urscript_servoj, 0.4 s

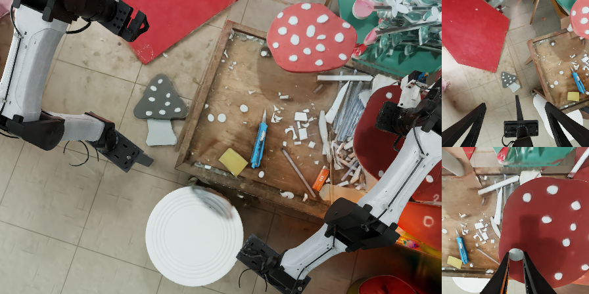R joints 1 129 138 -86 -7 -16, 475 -283 197, 22 13 -97, 30 -95 -6, 23. L joints 12 77 97 -84 7 11, 275 349 309, 44 -2 -90, -1 -100 2, 95. Camera 72 -66 1010, 12 9 -99, 60 -80 0
servoj([0.0118, 2.2595, 2.4118, -1.5023, -0.1236, -0.2787]) # right
rq_move(194) # right
servoj([0.2164, 1.3489, 1.6899, -1.4693, 0.1219, 0.1917]) # left
rq_move(0) # left

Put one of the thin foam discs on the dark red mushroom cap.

servoj([-0.0147, 2.3406, 2.4443, -1.4949, -0.1706, -0.3074]) # right
rq_move(211) # right
